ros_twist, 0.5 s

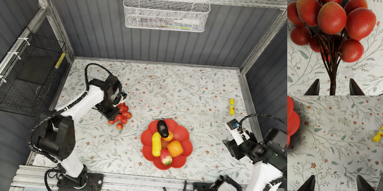R 195 -336 176, 61 20 -77, 53 -82 20, 58. L 292 210 100, -2 0 -100, -60 -80 1, 39. Camera -80 20 905, 53 3 -84, 8 -100 1

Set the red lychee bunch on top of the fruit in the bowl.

right_twist: {linear: {x: 0.000, y: 0.000, z: 0.000}, angular: {x: 0.00, y: 0.00, z: 0.00}}
right_gripper: {position: 0.059}
left_twist: {linear: {x: -0.001, y: 0.000, z: -0.001}, angular: {x: 0.00, y: 0.00, z: 0.00}}
left_gripper: {position: 0.038}
